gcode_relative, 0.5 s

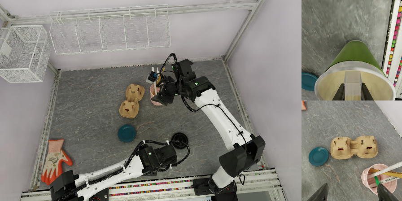R 403 -59 250, 29 66 -69, 92 -39 1, 70. L 121 1 106, 7 3 -100, -99 9 -7, 22. Camera 54 -17 895, 43 -2 -90, -9 -100 -2

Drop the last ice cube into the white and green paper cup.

T1 G91 G1 X0.0 Y0.0 Z0.0 A0.0 B0.0 C0.0 S70.6
T2 G91 G1 X-0.6 Y0.5 Z-14.1 A0.1 B-0.1 C0.0 S16.8
